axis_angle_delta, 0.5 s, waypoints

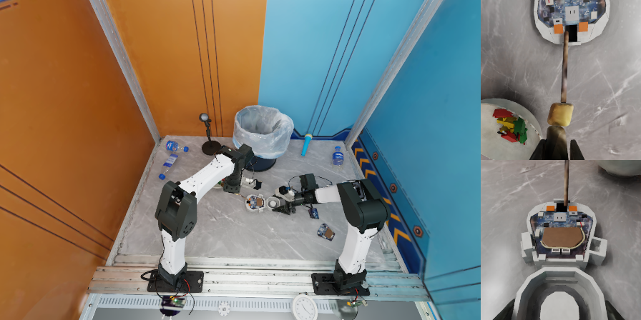R 320 -89 19, 3 89 -46, 100 -3 0, 62. L 334 103 122, 13 3 -99, -98 13 -13, 19. Camera -119 75 865, 64 0 -77, 1 -100 1

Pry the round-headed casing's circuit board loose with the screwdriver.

right position: -1.1 -0.2 -1.0; rotation: -0.33 0.94 0.00 3.1; gripper: 2.1
left position: 0.0 -0.6 -1.5; rotation: 0.49 0.82 -0.28 2.3; gripper: 0.0
